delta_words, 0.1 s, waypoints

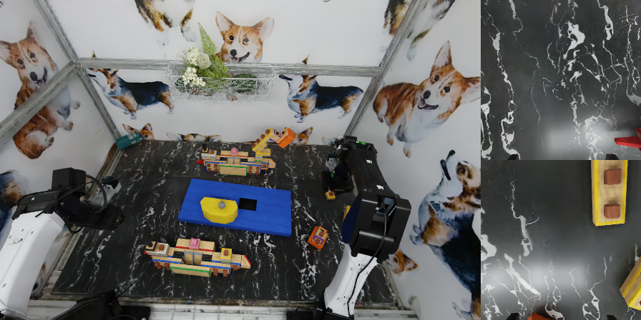R 353 687 442, -2 100 6, 100 2 -7, 53. L -387 636 306, 7 93 37, 98 0 -18, 53. Camera 803, 2 76 65, 100 -2 0

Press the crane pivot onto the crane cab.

R right 75 down 12 near 16 tipnear 2 cw 14 open 1 L away 1 tipaway 0 open 1
